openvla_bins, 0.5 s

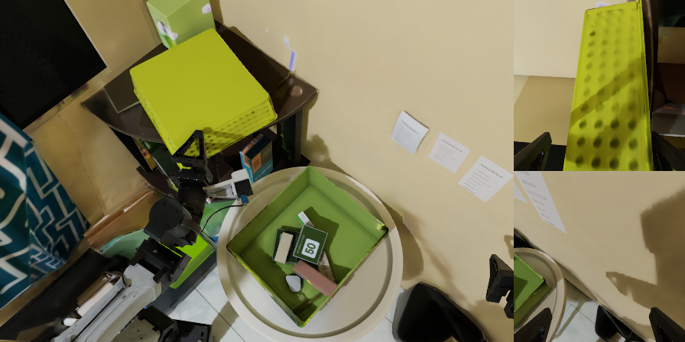R 447 158 636, 18 -50 85, 98 11 -14, 95. L -106 -48 774, 18 -92 35, 12 37 92, 93. Camera 975, -9 -43 -90

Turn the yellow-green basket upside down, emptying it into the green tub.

128 128 128 128 128 128 255 150 152 104 131 138 149 254
